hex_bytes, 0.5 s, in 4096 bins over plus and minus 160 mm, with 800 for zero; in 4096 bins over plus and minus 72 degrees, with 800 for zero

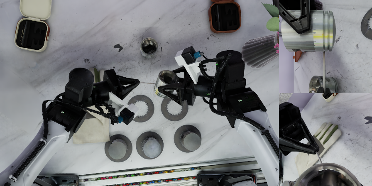R 91 710 65, -90 42 13, 39 63 67, 59. L 1 725 64, 88 39 28, -16 78 -61, 2. Camera 865, 2 100 5, 100 -2 0

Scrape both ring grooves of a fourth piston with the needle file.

80581E7F26F880387ECD386B8087BA8077527FCFFF
